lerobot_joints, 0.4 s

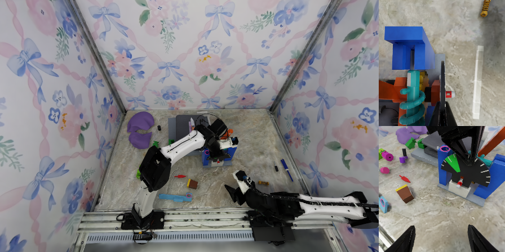R joints 84 32 22 -31 41 29, 130 -120 155, 71 49 -51, 57 -82 0, 68. L joints -48 115 102 -52 17 33, 286 -87 153, 4 -49 -87, -100 -9 1, 5. Camera -116 85 900, 62 -1 -78, -1 -100 0
{"right_j1.pos": 84.1, "right_j2.pos": 32.2, "right_j3.pos": 22.1, "right_j4.pos": -30.9, "right_j5.pos": 41.3, "right_j6.pos": 29.2, "right_grip.pos": 73, "left_j1.pos": -48.5, "left_j2.pos": 115.5, "left_j3.pos": 102.0, "left_j4.pos": -52.4, "left_j5.pos": 17.2, "left_j6.pos": 33.0, "left_grip.pos": 5}

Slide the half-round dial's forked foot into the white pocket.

{"right_j1.pos": 84.1, "right_j2.pos": 32.2, "right_j3.pos": 22.1, "right_j4.pos": -30.9, "right_j5.pos": 41.3, "right_j6.pos": 29.2, "right_grip.pos": 74, "left_j1.pos": -48.5, "left_j2.pos": 115.6, "left_j3.pos": 99.0, "left_j4.pos": -48.9, "left_j5.pos": 17.0, "left_j6.pos": 33.0, "left_grip.pos": 0}
